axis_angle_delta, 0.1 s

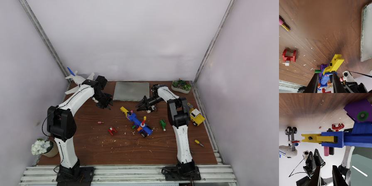R 378 -51 114, -28 89 -37, -96 -30 1, 21. L 379 138 135, 6 -31 -95, 88 -43 19, 26. Camera -120 -53 896, 63 -1 -78, -1 -100 1

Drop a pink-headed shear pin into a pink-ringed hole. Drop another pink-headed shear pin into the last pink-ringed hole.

right position: 0.1 -0.3 0.1; rotation: -0.24 -0.09 -0.97 0.5; gripper: 2.1
left position: -0.8 2.7 -0.4; rotation: -0.34 0.25 0.91 7.0; gripper: 2.7
